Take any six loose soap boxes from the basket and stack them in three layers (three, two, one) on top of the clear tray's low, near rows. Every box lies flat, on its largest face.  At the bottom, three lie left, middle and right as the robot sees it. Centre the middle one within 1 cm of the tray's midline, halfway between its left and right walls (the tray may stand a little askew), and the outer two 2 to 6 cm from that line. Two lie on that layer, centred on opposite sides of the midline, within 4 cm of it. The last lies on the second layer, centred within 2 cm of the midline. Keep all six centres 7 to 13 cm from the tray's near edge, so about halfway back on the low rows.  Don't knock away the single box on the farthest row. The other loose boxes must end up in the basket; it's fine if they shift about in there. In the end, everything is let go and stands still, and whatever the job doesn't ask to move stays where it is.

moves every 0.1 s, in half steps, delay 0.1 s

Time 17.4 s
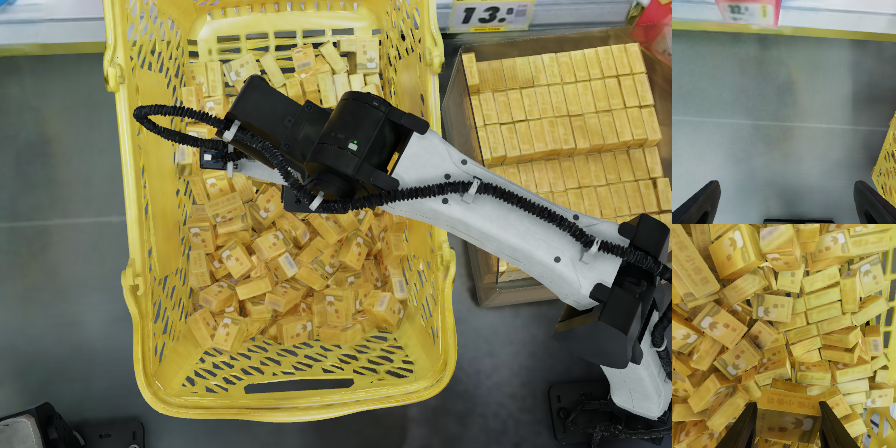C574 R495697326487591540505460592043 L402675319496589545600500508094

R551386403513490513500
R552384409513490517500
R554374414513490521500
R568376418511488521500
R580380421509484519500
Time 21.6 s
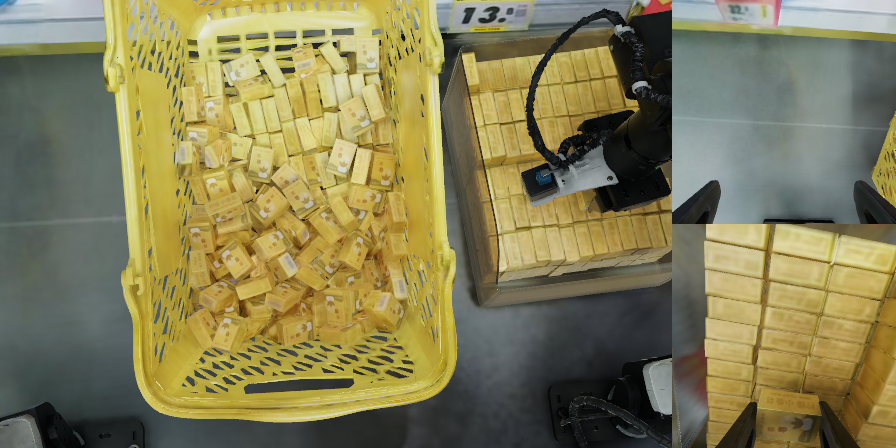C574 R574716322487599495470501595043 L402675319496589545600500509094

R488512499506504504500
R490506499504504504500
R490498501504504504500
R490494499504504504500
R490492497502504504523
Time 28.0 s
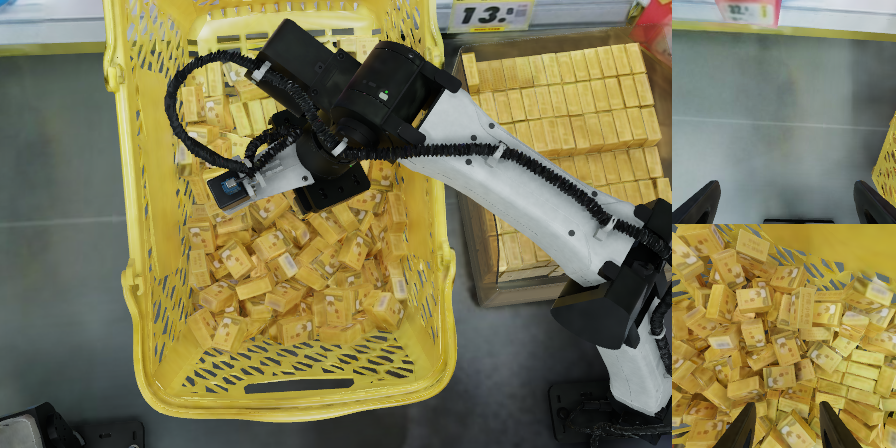C574 R489698320465593498455485588045 L402675319496589545600500509094

R468564498488478501500
R468542494496484506500
R472534498498488506500
R476532498498490504500
R474524500500490506500
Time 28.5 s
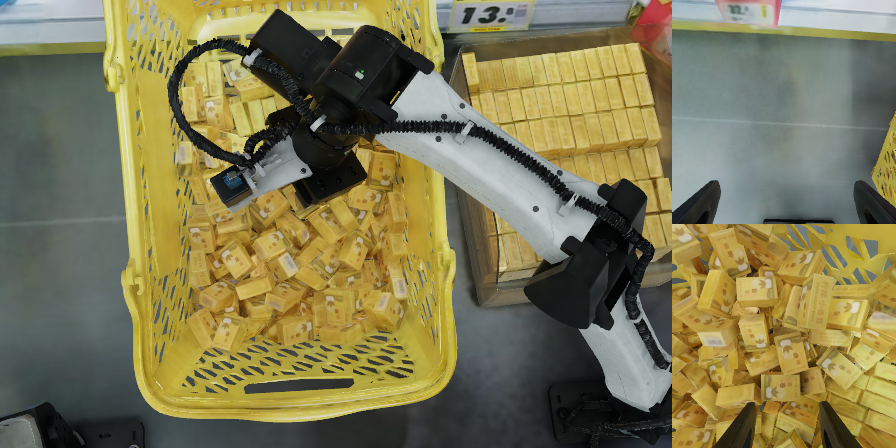C574 R489705321468594489449493586045 L402675319496589545600500509094

R474524502500490506500
R474524502500492506500
R474524502500492506500
R476524502500492506500
R476524502500492504500
R476524502500492504500
R476522502500492506500
R476522502500492504500
R476522502500492504500
R476522502500492504500
R476522502500492504500
R476522502500492504500
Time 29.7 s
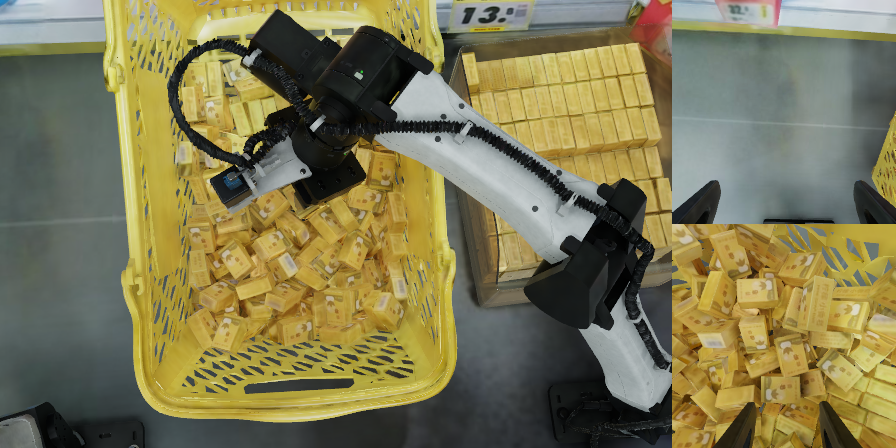C574 R488705321468594488449493585045 L402675319496589545600500509094

R478520502502492506500
R482512503502494506500
R488504503502496504500
R494504502
R496504502
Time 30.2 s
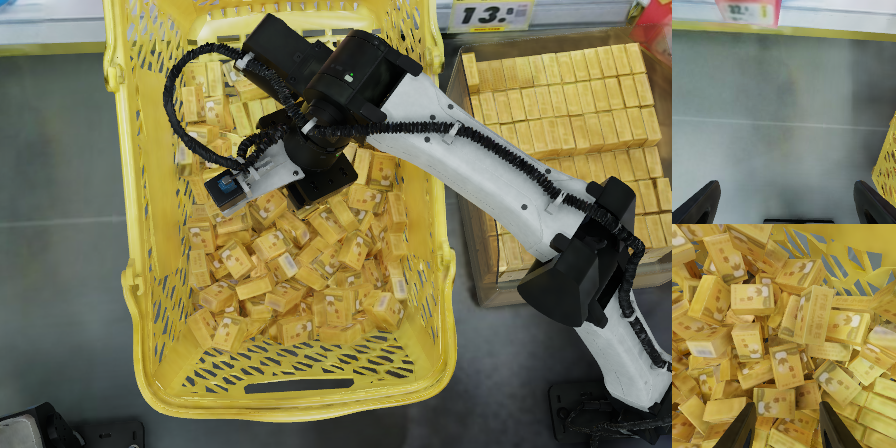C574 R486707321466593488446492584045 L402675319496589545600500509094

R496504500
hold
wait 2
R490516497502496502500
R482532495506490500500
R481544491504490500500
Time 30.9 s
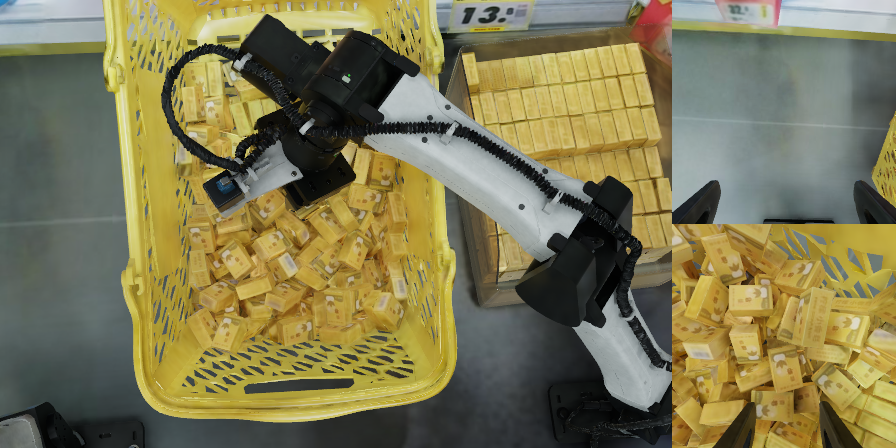C574 R485709321466593488445491583045 L402675319496589545600500509094

R481546491504492500500
R482546495
R484544499502502500500
R488536501
R492532501
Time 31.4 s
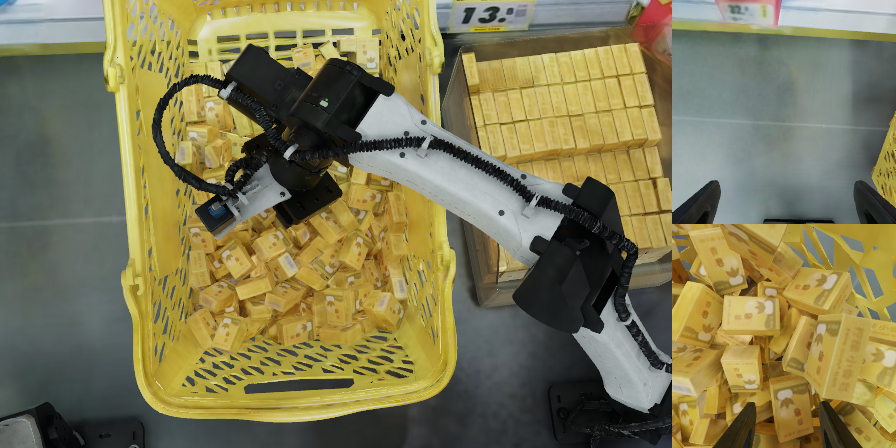C574 R482716318467593486441491580045 L402675319496589545600500509094

R498522502
R502518502500506498500
R502518502500506498500
R502518502500506496500
R500512504500504498500
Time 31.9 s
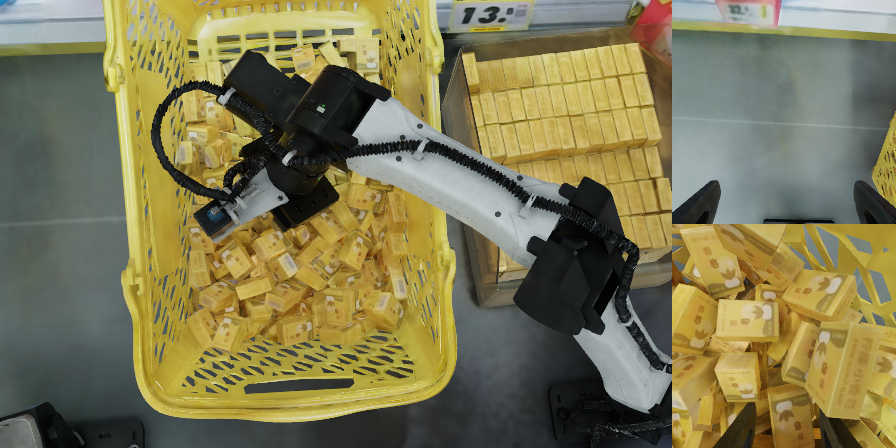C574 R481718318466593487441490580045 L402675319496589545600500509094

R500508506
R500508506
R500508506
R500508506
R500508506
R500508506
R500508506
R500508506
R500508506
R500508506
R500508506
R500508506
R500508506
R500508506
R500504504500502500495
R500500500500500500495
R502500500500498500492
R504502500500500498492
R504500498500500498492
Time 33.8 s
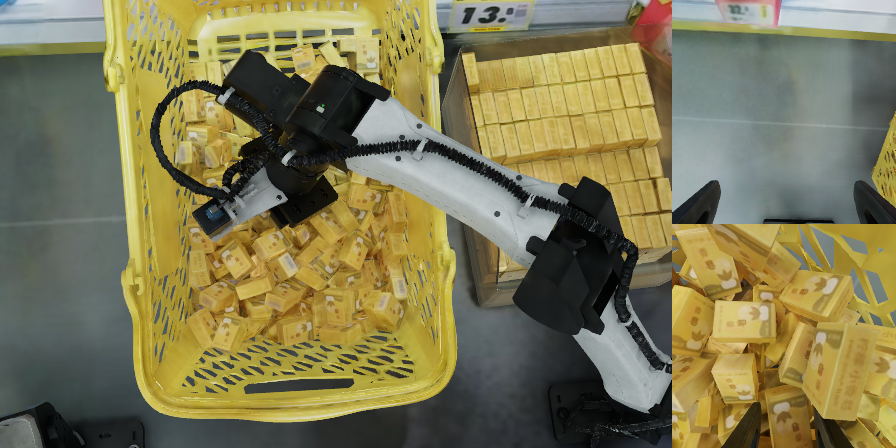C574 R481718318466593487441490580036 L402675319496589545600500509094

R504500498500500500492
R504498498500500500492
R504496498500498500492
R506498498500500498492
R506498496500500498495
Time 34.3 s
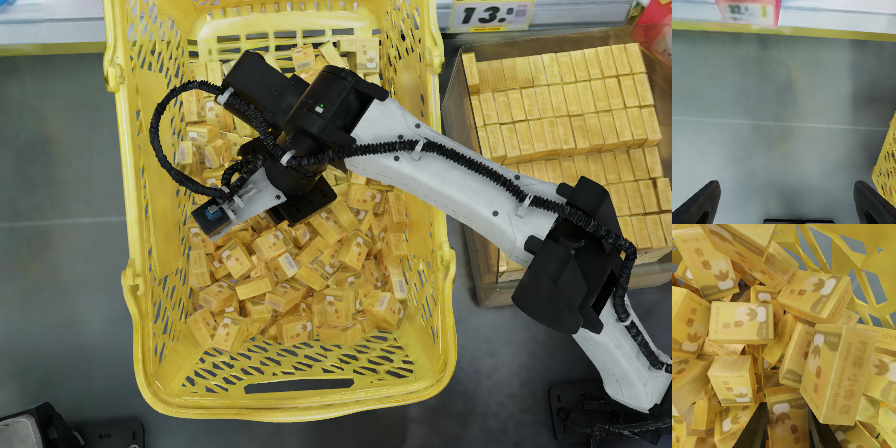C574 R480718318465593487442490580028 L402675319496589545600500509094

R506498496500500498495
R506498496500500498506
R506498498
R506498498
R506498496
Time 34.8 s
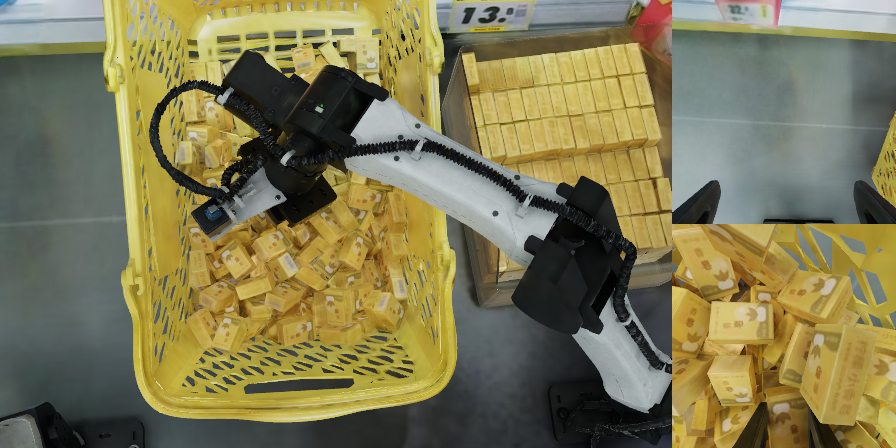C574 R480718318465593487442490580028 L402675319496589545600500509094

R520490501499500492500
R532484504499502488500
R530444498506506494500
R529406486516508499500
R529390454526516508500
R529370424535520516500
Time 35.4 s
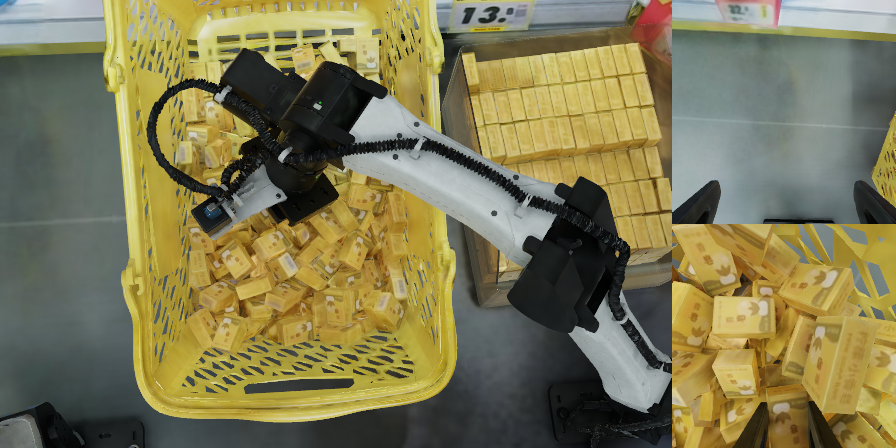C574 R482717318469594489443491582028 L402675319496589545600500509094

R532360392541522523500
R523362393544526527500
R530378408542532527500
R544394421538538525500
R568394439533538520500
